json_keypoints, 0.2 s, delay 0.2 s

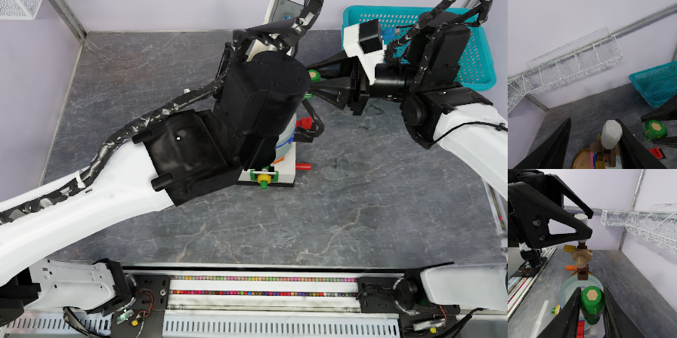R 340 -83 284, 12 99 -8, 99 -11 8, 29. L 330 6 358, 98 -4 -20, -11 -93 -34, 60. Camera 5 -2 693, 38 3 -92, 1 -100 -3
{"right": {"points": [325.9, -201.8, 293.1, 316.1, -80.3, 281.7, 364.6, -85.9, 285.4]}, "left": {"points": [213.1, 10.4, 382.7, 326.1, -31.8, 344.6, 334.8, 43.1, 371.9]}}

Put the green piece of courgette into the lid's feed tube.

{"right": {"points": [316.5, -187.2, 286.0, 311.8, -66.4, 274.0, 349.5, -70.7, 275.5]}, "left": {"points": [212.9, 10.3, 382.6, 326.0, -31.9, 344.6, 334.6, 43.0, 371.8]}}
